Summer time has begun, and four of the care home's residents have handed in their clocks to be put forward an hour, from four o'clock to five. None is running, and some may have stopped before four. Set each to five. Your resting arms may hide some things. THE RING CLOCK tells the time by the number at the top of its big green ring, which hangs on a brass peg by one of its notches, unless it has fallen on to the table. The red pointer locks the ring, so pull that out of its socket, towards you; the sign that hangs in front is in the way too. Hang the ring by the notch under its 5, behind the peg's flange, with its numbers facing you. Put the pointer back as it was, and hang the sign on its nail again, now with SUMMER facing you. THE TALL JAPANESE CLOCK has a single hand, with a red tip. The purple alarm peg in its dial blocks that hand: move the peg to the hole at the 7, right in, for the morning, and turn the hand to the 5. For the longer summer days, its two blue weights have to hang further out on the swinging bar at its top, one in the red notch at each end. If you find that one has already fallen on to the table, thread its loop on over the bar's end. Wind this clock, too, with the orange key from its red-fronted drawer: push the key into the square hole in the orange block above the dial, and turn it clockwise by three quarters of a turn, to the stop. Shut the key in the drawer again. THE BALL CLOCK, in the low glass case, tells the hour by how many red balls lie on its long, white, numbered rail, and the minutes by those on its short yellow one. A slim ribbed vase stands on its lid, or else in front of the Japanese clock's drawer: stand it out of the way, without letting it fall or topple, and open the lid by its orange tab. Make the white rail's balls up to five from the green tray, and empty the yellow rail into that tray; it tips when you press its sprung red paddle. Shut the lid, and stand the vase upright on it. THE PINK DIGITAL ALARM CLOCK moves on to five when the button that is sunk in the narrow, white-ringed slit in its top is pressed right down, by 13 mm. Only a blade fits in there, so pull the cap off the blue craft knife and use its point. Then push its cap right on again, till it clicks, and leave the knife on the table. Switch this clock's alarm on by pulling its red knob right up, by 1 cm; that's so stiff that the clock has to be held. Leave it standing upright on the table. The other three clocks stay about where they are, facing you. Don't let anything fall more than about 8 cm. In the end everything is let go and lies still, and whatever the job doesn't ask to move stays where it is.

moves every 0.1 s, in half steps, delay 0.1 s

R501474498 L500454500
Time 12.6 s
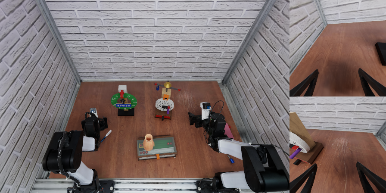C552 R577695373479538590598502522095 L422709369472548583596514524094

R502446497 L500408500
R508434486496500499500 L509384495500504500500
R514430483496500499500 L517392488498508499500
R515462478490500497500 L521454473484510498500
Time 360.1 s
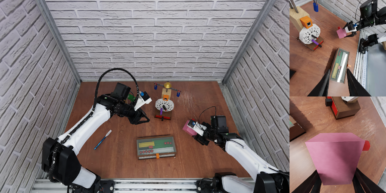C552 R571706346469579552549467581062 L504667345575566506537465414039

R411430532558454507490 L504510495
R410426531557454509490 L504506495
R410422531558454510490 L502504494
R407420531558454510490 L501502496
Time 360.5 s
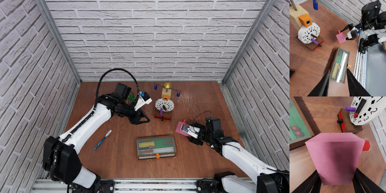C552 R561705346456571556530453583062 L504668345575566504537464414039

R405422530558454510490 L501502496
R406426525557454512490
R407426524557454512490
R406422523556452513490
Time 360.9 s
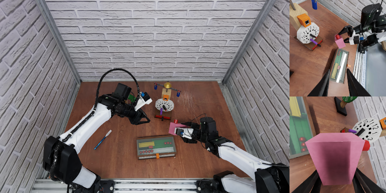C552 R550703348444561555513440579062 L504668345575566504537463414039

R404418521557452515490
R403414520559450516490
R401408519559450516490
R401404519560450517490
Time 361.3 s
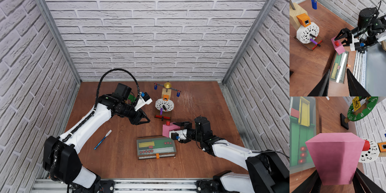C552 R539703348431553549496430571062 L504668345575566504537463414039

R421402522552462518490
R424400522552466518490
R428402520549468518490
R426410516546466516490
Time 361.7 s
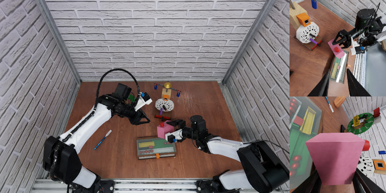C552 R531700349423546544487421559062 L504668345575566503537463415039

R442416513538474517490
R449418513536478516490
R451420510533478516490
R450424512533478516490
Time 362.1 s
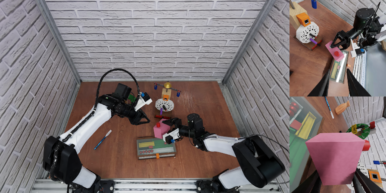C552 R526698349418542540482416551062 L504668345575566503537463415039

R451424510530480516490
R453424508530480516490
R454424507529480515490
R454424507529482515490
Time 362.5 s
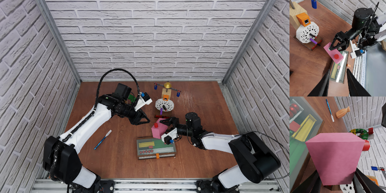C552 R523697350416540536479413546062 L504668345575566503537463415039

R461428507526486515490
R467432507523488516490
R471434508520490516490
R473434509519492515490
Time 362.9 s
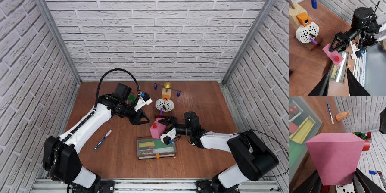C552 R521697350414538534478412542062 L504668345575566503537463415039

R474434510519492515490
R474432510519494515490
R478438508517494514490
R486456502513496510490
